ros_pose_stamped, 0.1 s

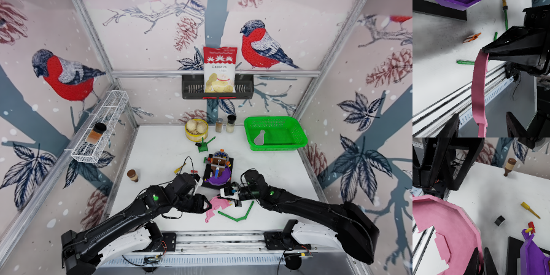R 157 3 147, 5 90 -42, 97 4 22, 6. L 101 75 186, 7 -66 -74, -22 -74 64, 50. Camera -127 74 901, 65 -1 -76, -1 -100 1
right_pose: {position: {x: 0.1571, y: 0.0026, z: 0.1467}, orientation: {x: -0.539, y: -0.650, z: -0.433, w: 0.317}}
right_gripper: {position: 0.0059}
left_pose: {position: {x: 0.1011, y: 0.0746, z: 0.1865}, orientation: {x: 0.929, y: -0.092, z: 0.073, w: 0.350}}
left_gripper: {position: 0.0504}

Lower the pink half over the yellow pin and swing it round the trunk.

right_pose: {position: {x: 0.1570, y: 0.0026, z: 0.1467}, orientation: {x: -0.539, y: -0.650, z: -0.433, w: 0.317}}
right_gripper: {position: 0.0000}
left_pose: {position: {x: 0.1055, y: 0.0665, z: 0.1726}, orientation: {x: 0.930, y: -0.081, z: 0.075, w: 0.351}}
left_gripper: {position: 0.0507}
